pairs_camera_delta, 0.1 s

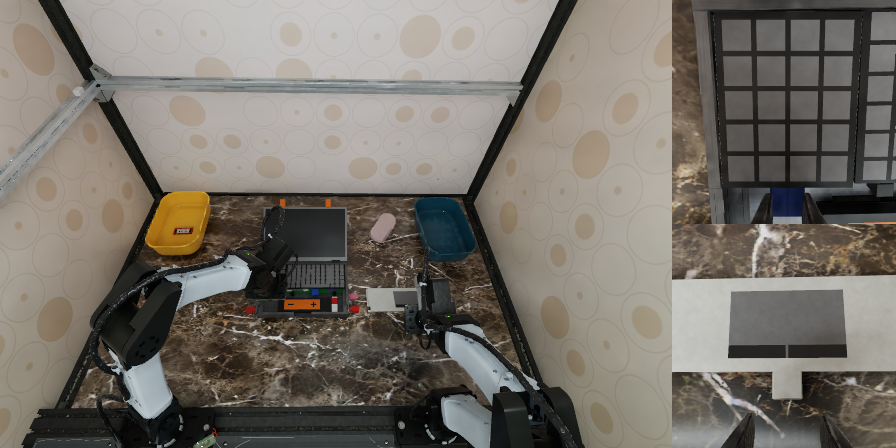R 217 245 882, -3 16 99, 100 0 3, 40. L -181 193 930, -1 38 93, 100 1 1, 17. Camera 875, 2 -65 -76

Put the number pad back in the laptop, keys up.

R: position x=+0 y=+0 z=+0 grip=+1 | L: position x=+0 y=-6 z=+9 rotation rx=+0.9 ry=-0.8 rz=+0.0 grip=-15
